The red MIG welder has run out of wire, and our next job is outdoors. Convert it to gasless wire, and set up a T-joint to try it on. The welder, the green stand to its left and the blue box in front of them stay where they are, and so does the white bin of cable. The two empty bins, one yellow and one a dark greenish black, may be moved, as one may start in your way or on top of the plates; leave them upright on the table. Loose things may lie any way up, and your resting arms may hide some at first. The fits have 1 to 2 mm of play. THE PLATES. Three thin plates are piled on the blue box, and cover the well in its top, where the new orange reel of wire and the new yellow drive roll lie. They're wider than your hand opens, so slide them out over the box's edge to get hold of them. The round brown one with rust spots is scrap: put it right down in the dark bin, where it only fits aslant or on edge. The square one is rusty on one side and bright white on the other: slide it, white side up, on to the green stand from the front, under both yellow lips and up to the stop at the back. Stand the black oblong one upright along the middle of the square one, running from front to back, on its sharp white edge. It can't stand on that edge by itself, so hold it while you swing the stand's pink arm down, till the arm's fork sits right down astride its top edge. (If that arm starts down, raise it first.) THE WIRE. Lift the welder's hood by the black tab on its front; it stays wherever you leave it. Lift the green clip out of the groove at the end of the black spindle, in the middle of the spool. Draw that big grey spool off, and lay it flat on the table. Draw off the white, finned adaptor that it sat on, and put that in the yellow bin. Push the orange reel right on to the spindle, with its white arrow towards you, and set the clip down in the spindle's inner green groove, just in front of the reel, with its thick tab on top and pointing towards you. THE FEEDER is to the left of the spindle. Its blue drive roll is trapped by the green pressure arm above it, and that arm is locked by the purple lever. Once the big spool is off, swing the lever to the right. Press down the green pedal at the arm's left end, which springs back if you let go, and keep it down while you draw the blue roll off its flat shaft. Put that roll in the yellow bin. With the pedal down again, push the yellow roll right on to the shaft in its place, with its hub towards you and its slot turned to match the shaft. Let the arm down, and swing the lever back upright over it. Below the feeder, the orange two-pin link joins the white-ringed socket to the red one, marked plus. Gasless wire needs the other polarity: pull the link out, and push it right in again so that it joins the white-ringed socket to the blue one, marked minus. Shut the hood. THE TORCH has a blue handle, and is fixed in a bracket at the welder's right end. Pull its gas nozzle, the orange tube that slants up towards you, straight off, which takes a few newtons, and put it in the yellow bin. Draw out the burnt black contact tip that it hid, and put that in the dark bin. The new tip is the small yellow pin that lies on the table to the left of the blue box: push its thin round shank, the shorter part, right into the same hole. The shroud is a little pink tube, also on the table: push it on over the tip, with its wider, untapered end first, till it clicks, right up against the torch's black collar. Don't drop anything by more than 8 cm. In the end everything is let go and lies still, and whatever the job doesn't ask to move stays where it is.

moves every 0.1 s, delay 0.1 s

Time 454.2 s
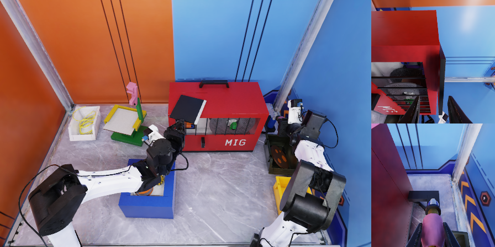C550 R598672397498545589600501502027 L494656376532501595502400501037

R501502504 L502488513
R501501503 L503488513
R500499502 L503489515
L503490515
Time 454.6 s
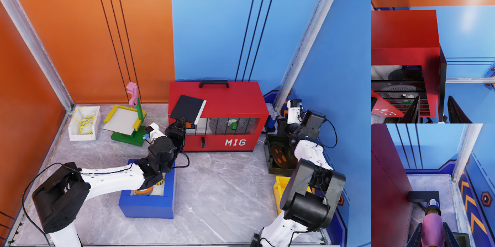C550 R598673397498545589600500503027 L495656378532501595501400500037

L502491512
L501490509
L501490507
L501490506
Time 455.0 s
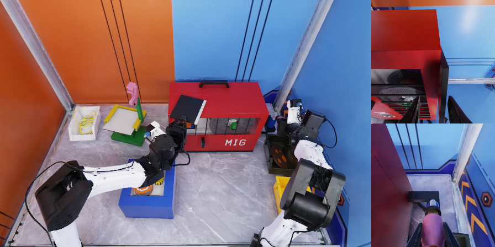C550 R598673398498545589600500502027 L496656380532501595502400500037

L500490506
L500490506
L500491506
L500495504
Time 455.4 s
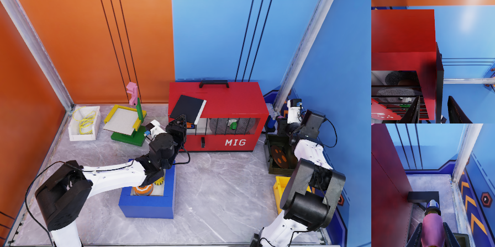C550 R598672398498545589600500502027 L496654381532500595501400499037

L501499501
hold
hold
hold
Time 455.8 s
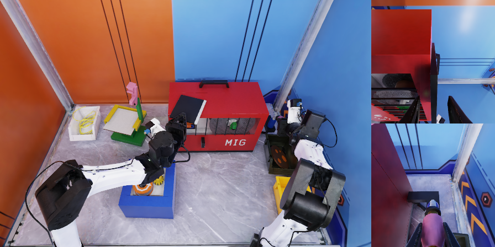C550 R598672398498545589600501502027 L496653381532499595500400499037

hold
L500500500500500500462
L500500500500500500462
L500500500500500500484
